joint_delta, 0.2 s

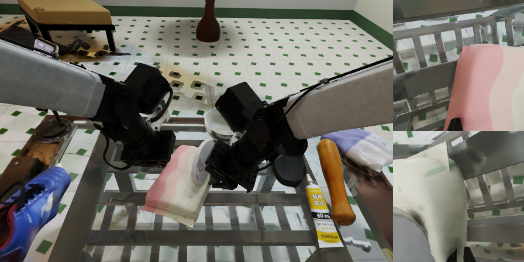R joints 32 97 49 -22 -14 60, 272 -65 36, 16 38 -91, -40 -82 -42, 9. L joints -34 103 62 -27 8 -24, 315 45 50, 23 -31 -92, -22 -94 26, 0. Camera -34 -2 480, 72 -5 -69, -4 -100 3

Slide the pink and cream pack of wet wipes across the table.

R474450461509462459499 L457504491523474442501
